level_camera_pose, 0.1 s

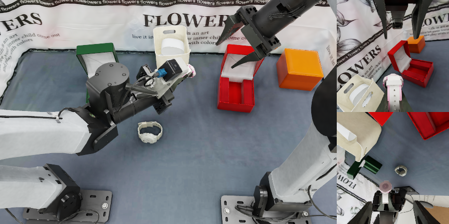R 130 388 377, -57 82 -1, 55 37 -75, 60. L 27 432 350, 79 13 60, 52 37 -77, 12. Camera 607, -1 86 51, 100 1 0
R533597344443582499555537425060 L507608338579513560552537423012

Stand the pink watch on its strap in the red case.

R533597344443582499555538425060 L512610338580510560553536423009
